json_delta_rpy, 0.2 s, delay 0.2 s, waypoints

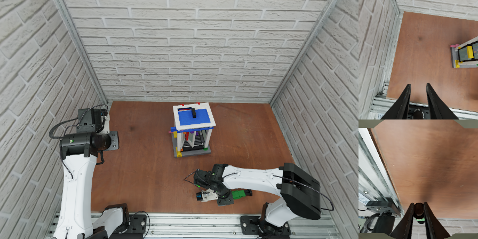R 106 -145 53, 2 -33 -94, 100 10 -1, 18. L 247 340 291, 54 7 -84, 14 -99 1, 28. Camera -121 68 897, 62 0 -78, 1 -100 1

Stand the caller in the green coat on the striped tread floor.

{"right": {"position": {"x": -4.4, "y": -8.8, "z": 13.9}, "rotation": {"roll": -1.8, "pitch": 1.1, "yaw": 0.0}, "grip": 0.05}, "left": {"position": {"x": 0.0, "y": -0.4, "z": 0.0}, "rotation": {"roll": 0.1, "pitch": 0.2, "yaw": 0.1}}}
